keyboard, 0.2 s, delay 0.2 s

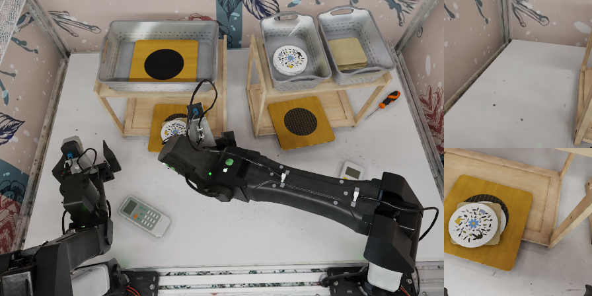R -48 640 327, -15 64 75, 97 -5 23, 92. L -346 696 329, -35 20 91, 94 4 35, 93. Camera 808, 0 90 44, 100 0 0

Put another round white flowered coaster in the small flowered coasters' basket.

R> a23 f15 w3
